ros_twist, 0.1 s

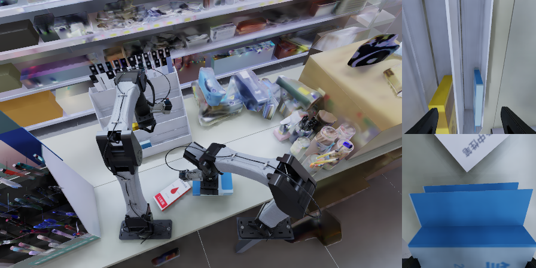R 162 -17 71, 5 4 -100, 100 -4 4, 86. L 382 230 184, 1 -4 -100, -94 -34 1, 72. Camera -154 2 886, 56 1 -83, -1 -100 -2

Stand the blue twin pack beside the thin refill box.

right_twist: {linear: {x: -0.001, y: -0.011, z: 0.040}, angular: {x: 0.02, y: -0.38, z: 0.16}}
right_gripper: {position: 0.045}
left_twist: {linear: {x: -0.066, y: -0.140, z: 0.003}, angular: {x: -0.20, y: 0.15, z: 0.02}}
left_gripper: {position: 0.073}
